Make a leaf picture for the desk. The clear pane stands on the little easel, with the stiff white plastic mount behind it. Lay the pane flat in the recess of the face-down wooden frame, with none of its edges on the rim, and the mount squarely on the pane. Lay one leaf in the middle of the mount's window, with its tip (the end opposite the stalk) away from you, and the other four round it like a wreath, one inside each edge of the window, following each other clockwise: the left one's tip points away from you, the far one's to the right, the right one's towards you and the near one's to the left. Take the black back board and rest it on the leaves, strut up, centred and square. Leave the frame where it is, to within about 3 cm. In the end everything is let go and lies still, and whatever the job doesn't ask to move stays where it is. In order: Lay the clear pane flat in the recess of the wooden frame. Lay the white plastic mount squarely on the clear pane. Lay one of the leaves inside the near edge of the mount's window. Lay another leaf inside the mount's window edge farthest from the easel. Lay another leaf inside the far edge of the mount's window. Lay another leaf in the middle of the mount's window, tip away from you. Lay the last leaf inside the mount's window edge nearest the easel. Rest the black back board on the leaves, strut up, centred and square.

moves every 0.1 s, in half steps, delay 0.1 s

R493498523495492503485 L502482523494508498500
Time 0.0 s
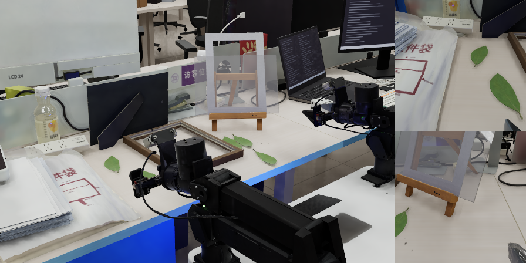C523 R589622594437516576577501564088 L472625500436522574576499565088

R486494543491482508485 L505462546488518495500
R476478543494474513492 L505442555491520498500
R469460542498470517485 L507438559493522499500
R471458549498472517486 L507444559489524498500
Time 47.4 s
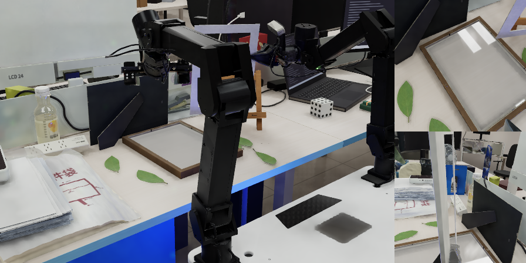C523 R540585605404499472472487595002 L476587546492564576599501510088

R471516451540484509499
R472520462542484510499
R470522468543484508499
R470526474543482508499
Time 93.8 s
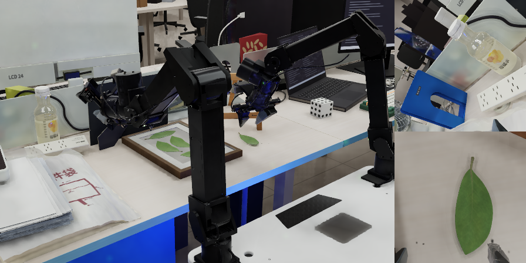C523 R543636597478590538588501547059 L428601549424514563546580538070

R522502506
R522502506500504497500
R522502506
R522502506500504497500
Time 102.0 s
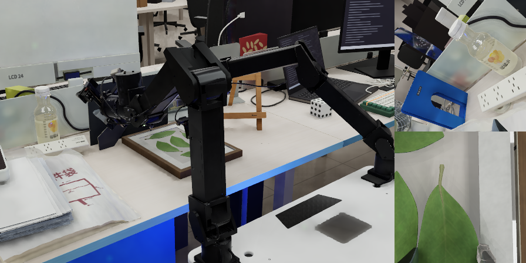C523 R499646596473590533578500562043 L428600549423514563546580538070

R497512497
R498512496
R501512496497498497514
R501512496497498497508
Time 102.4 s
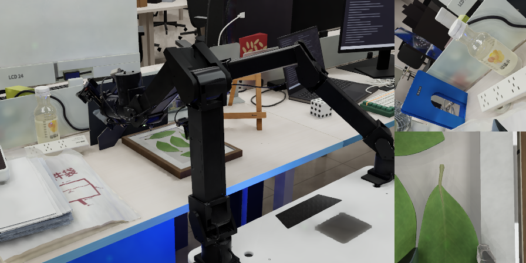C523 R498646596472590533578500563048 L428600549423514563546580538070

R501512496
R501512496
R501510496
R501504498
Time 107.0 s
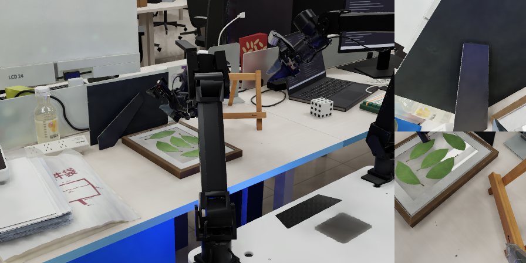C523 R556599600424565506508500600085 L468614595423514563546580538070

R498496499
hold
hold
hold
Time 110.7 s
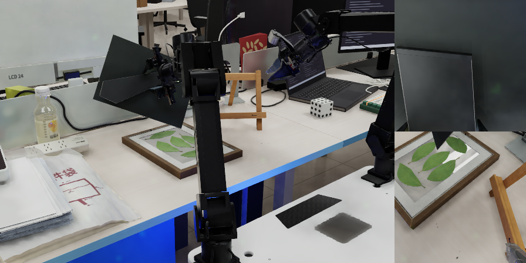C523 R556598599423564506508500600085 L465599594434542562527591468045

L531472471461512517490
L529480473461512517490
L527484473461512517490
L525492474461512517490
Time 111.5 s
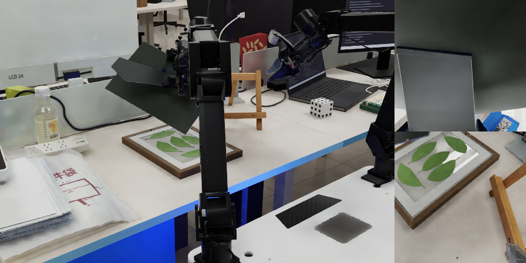C523 R556598599423564506508500600085 L477598588437560549503566425045

L521538492460512518490
L521546494459512520490
L521550497459510520490
L520552499459512520490
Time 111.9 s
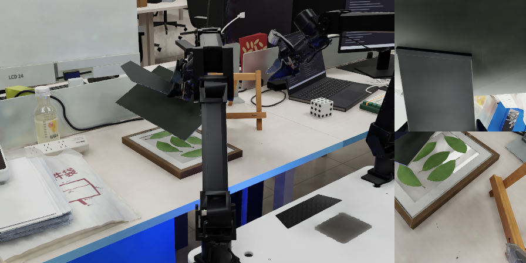C523 R556598599423564506508500600085 L482608589436565540490545411045

L517554496459512520490
L517552496459512520490
L515546495462512520490
L508528491471508515490
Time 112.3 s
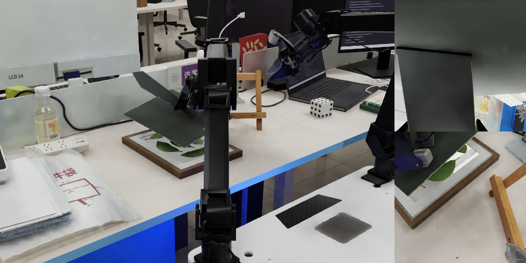C523 R556598599423564506508500600085 L487618590434568531480524405045

L499522492481504513490
L495520493488500511490
L494522495491500511490
L498520496491500511490
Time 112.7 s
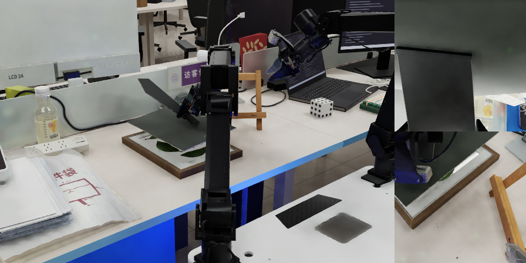C523 R556598599423564506508500600085 L488625589433570525476512404045

L498512496494500510490
L497508495494500510490
L495508496495500509490
L494508495495500509490
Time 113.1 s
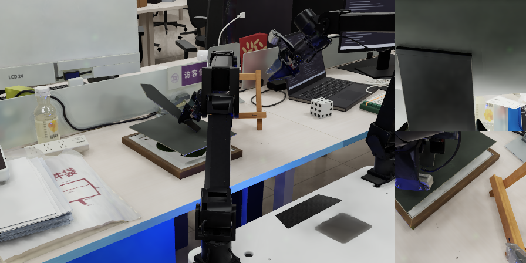C523 R556598599423564506508500600085 L489628590432569524475509404045

L495510496492500509490
L495506496495500509490
L495498493495500509490
L492492493498500509490
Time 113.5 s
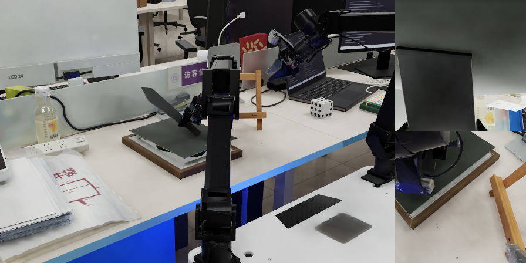C523 R556598599423564506508500600085 L489631590432569523474507404045

L492486493499500507490
L492486493499500507490
L493482496499498507490
L494484498500498506490
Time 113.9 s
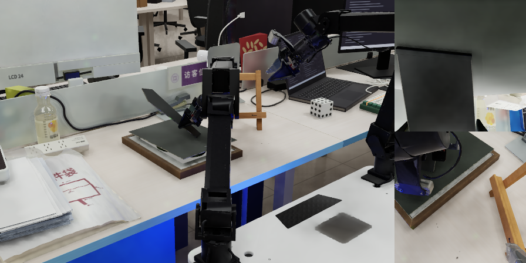C523 R556598599423564506508500600085 L489631590431569523474506404045

L497496495
L500506494
hold
L500494503
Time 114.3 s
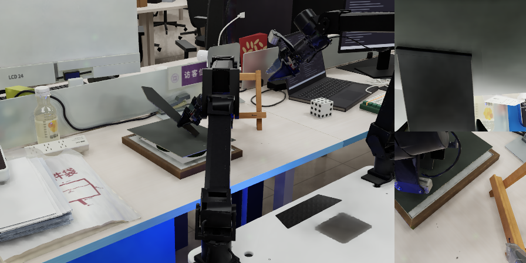C523 R556598599423564506508500600085 L489631589430568522474504404045

L500494503
hold
hold
hold
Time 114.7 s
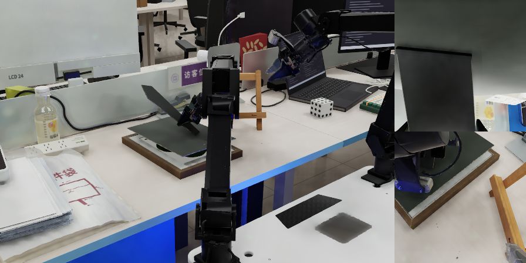C523 R556598599423564506508500600085 L489630589430567523474505404045

L500512500
L499520502502502501490
L500526503
L501522508504504501490
L499516507
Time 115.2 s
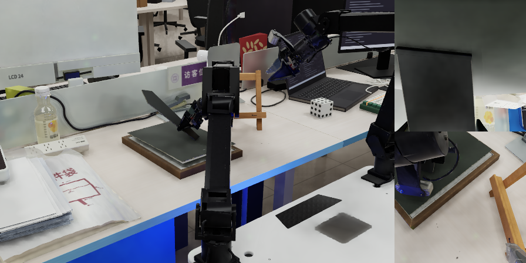C523 R556598599423564506508500600085 L489635589430567523473505404045

L499512504
L499504504
hold
L499498502502500501526
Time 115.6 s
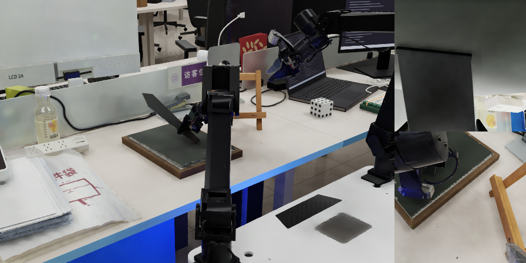C523 R556598599423564506508500600085 L489636589430567524472506404045

L499498502502500501526
L500498503500500500521
L503506500
L504512498
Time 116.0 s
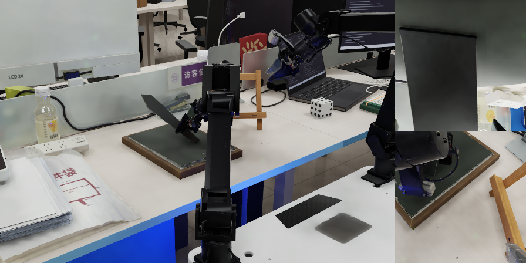C523 R556598599423564506508500600085 L488634590428565525473507404069

L504514498
L503510500
L521486492
L537458485
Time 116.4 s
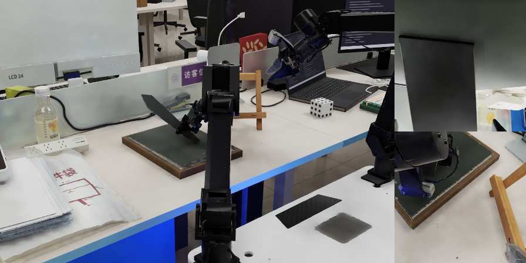C523 R556598599423564506508500600085 L489635589429567524472505404069

L542438470
L534426458
L503420442
L479422426
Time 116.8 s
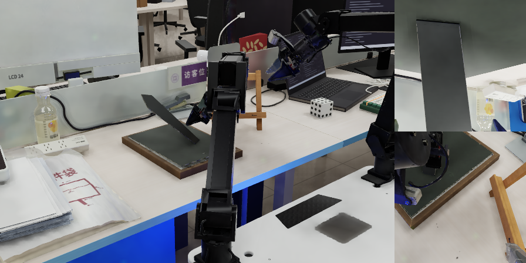C523 R556598599423564506508500600085 L497625584431567525471505405069

L464426423
L458428423
L470456455
L488482487
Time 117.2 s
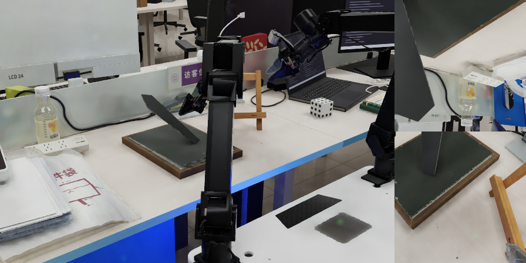C523 R556598599423564506508500600085 L490610568430567525472506404069

hold
hold
hold
hold
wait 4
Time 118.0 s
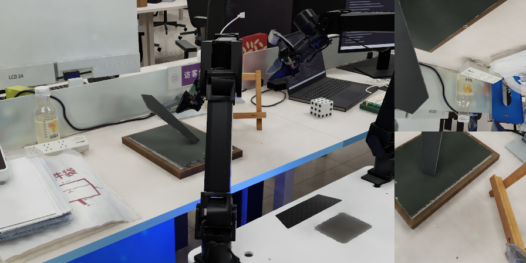C523 R556598599423564506508500600085 L490610569430567525472506404069

hold
hold
hold
hold
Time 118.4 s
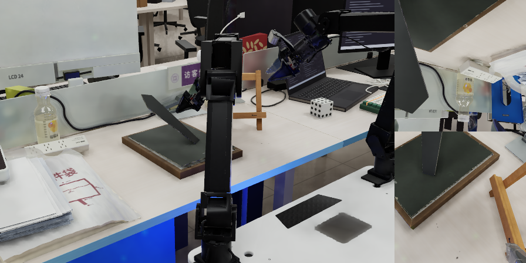C523 R556598599423564506508500600085 L490610569429566525472506404069

hold
hold
hold
hold
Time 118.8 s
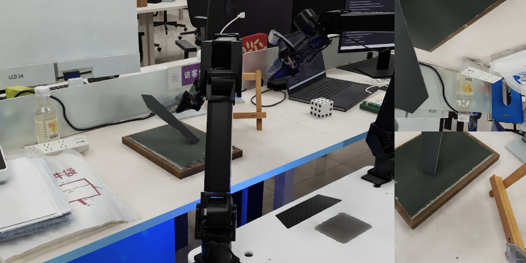C523 R556598599423564506508500600085 L490610569429566525472506404069

done
